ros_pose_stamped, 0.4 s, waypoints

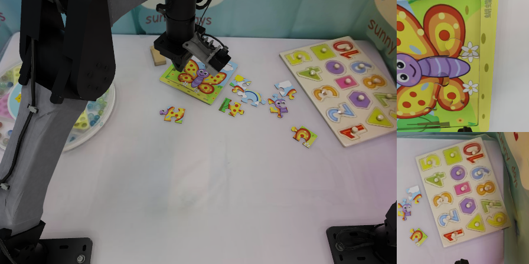R 272 -359 311, 48 -2 -88, -3 -100 0, 0. L 398 51 50, -2 3 -100, -82 57 4, 0. Camera -61 44 533, 50 -5 -86, -5 -100 3
right_pose: {position: {x: 0.2724, y: -0.3594, z: 0.3111}, orientation: {x: 0.969, y: -0.014, z: 0.249, w: 0.004}}
right_gripper: {position: 0.0000}
left_pose: {position: {x: 0.3979, y: 0.0513, z: 0.0504}, orientation: {x: 0.463, y: -0.886, z: -0.019, w: 0.002}}
left_gripper: {position: 0.0000}

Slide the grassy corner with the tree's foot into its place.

right_pose: {position: {x: 0.2723, y: -0.3593, z: 0.3110}, orientation: {x: 0.969, y: -0.013, z: 0.248, w: 0.004}}
left_pose: {position: {x: 0.4127, y: 0.0701, z: 0.0379}, orientation: {x: 0.461, y: -0.887, z: -0.004, w: -0.005}}
